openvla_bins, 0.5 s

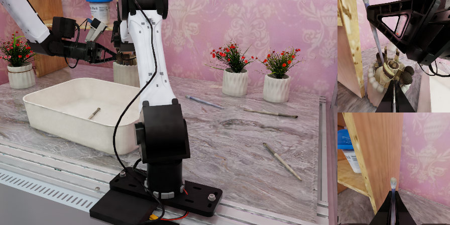R -126 -295 1105, -3 -41 91, 100 -2 3, 7. L -183 -189 1085, 99 14 8, 7 9 -99, 4. Camera 378, 0 -92 -39

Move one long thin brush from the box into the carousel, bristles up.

128 149 120 107 127 126 13 128 128 128 128 128 128 13
